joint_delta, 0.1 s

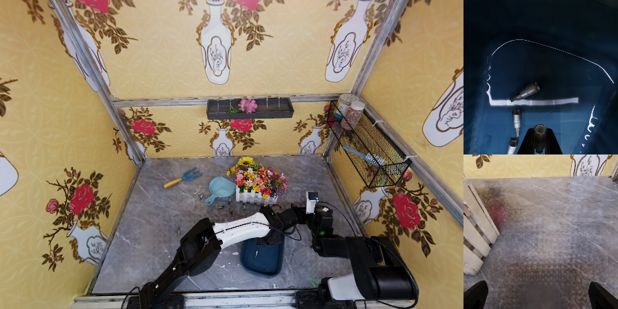R joints -1 84 14 43 -2 2, 350 -307 83, 90 1 -43, 0 -100 -3, 93. L joints -66 133 110 -62 -9 -63, 221 -115 47, 19 -1 -98, -3 -100 1, 10. Camera -104 13 892, 70 0 -71, -2 -100 -2

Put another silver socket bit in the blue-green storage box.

L492510491521483478490
